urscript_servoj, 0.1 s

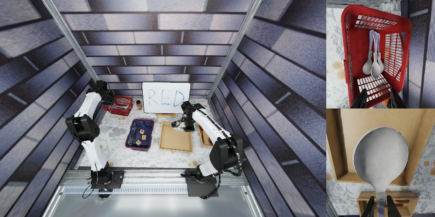R joints 15 92 78 -75 1 -75, 277 -231 151, 1 -1 -100, 100 0 1, 20. L joints 8 123 122 -58 -1 -77, 530 378 189, 49 8 -87, 87 -12 48, 36. Camera -50 -58 799, 63 0 -77, -1 -100 0
servoj([0.2699, 1.6018, 1.3662, -1.3142, 0.0114, -1.3061]) # right
rq_move(200) # right
servoj([0.1330, 2.1510, 2.1232, -1.0168, -0.0089, -1.3422]) # left
rq_move(158) # left

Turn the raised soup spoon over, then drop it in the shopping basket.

servoj([0.2692, 1.6048, 1.3662, -1.3205, 0.0060, -1.3015]) # right
rq_move(255) # right
servoj([0.1338, 2.1589, 2.1279, -1.0222, -0.0063, -1.3414]) # left
rq_move(157) # left
